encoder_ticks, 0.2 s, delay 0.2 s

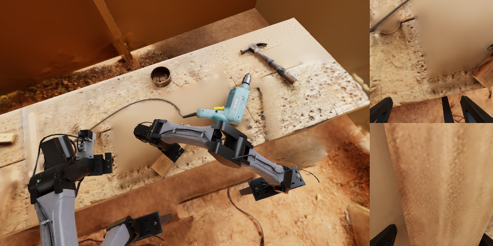R joints 55 137 114 -66 1 110, 268 79 22, 0 0 -100, -83 -56 0, 89. L joints 5 66 67 -67 4 18, 257 318 210, 40 -3 -92, -22 -97 -7, 92. Camera 14 -2 855, 40 -2 -92, -29 -95 -10
2672,3611,3350,1294,2057,3298,89,2108,2804,2809,1290,2096,2254,92

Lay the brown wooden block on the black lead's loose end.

2661,3538,3366,1199,2058,3282,90,2047,2801,2779,1315,2090,2242,92
